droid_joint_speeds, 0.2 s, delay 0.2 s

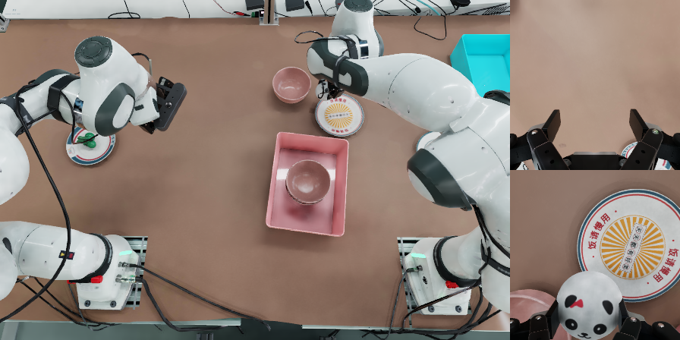R joints 68 36 -44 -102 32 126 75, 557 -195 118, -2 2 -100, -91 -41 1, 60. L joints -8 -24 -21 -149 -12 138 96, 393 302 253, 17 -8 -98, -87 45 -19, 88. Camera -44 25 1046, 32 2 -95, 1 -100 -2

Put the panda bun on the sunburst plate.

[-0.09, 0.03, 0.12, -0.28, 0.12, 0.33, -0.32, 0.79, 0.00, 0.00, 0.00, 0.00, 0.00, 0.00, 0.00, 0.00]
